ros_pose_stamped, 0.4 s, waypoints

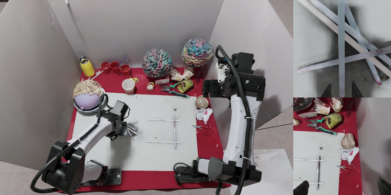R 281 -279 307, 48 -1 -88, -2 -100 0, 92. L 203 148 37, 11 0 -99, 6 -100 1, 26. Camera -96 5 931, 49 -1 -87, -3 -100 -1
right_pose: {position: {x: 0.2811, y: -0.2786, z: 0.3066}, orientation: {x: 0.969, y: -0.011, z: 0.248, w: 0.005}}
right_gripper: {position: 0.0917}
left_pose: {position: {x: 0.2026, y: 0.1477, z: 0.0372}, orientation: {x: 0.998, y: 0.029, z: 0.056, w: 0.001}}
left_gripper: {position: 0.0256}

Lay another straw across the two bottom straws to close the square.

right_pose: {position: {x: 0.2812, y: -0.2785, z: 0.3068}, orientation: {x: 0.969, y: -0.010, z: 0.248, w: 0.004}}
right_gripper: {position: 0.0918}
left_pose: {position: {x: 0.2003, y: 0.1480, z: 0.0335}, orientation: {x: 0.998, y: 0.037, z: 0.044, w: -0.003}}
left_gripper: {position: 0.0248}
